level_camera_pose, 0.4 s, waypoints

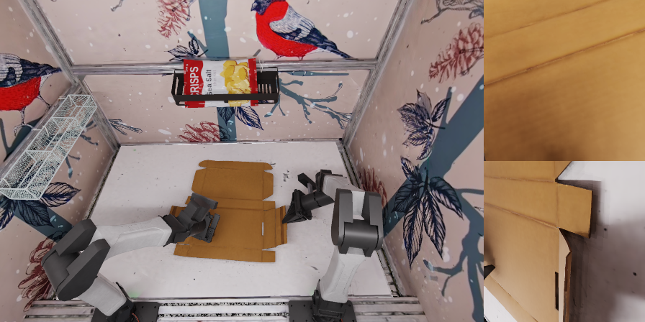R 143 826 408, -74 67 5, 67 74 -3, 1. L -155 871 392, 26 80 54, 90 -1 -43, 60. Camera 887, -1 76 65, 100 2 0
R536706352426567505567574497001 L461718348526580554590499457060

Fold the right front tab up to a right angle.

R535706352435576507575565494020 L460719347526581552590499457060
